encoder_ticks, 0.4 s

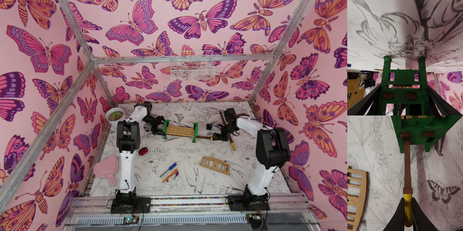R joints 7 108 75 -49 -26 -71, 360 -188 61, 6 46 -89, 98 -18 -2, 14. L joints -6 137 115 -70 46 -86, 436 134 65, -12 -71 -70, 99 -16 0, 80. Camera -125 71 887, 64 0 -77, -2 -100 -2
2123,3281,2902,1488,1751,1235,14,1975,3611,3353,1249,2566,1066,80

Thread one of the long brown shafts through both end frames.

2123,3281,2902,1488,1751,1235,0,1963,3607,3351,1265,2567,1048,39
